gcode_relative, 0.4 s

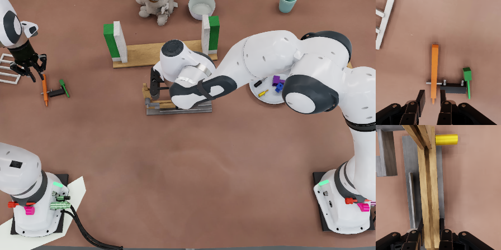R 345 35 20, -1 -1 -100, 100 1 -1, 24. L 432 586 83, -24 -7 -97, 31 -95 0, 27. Camera -298 -1 1232, 41 1 -91, -1 -100 -1

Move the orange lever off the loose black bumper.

T1 G91 G1 X0.0 Y0.0 Z0.0 A0.0 B0.0 C0.0 S0.0
T2 G91 G1 X9.9 Y3.9 Z-10.5 A-0.2 B0.0 C-2.1 S27.5
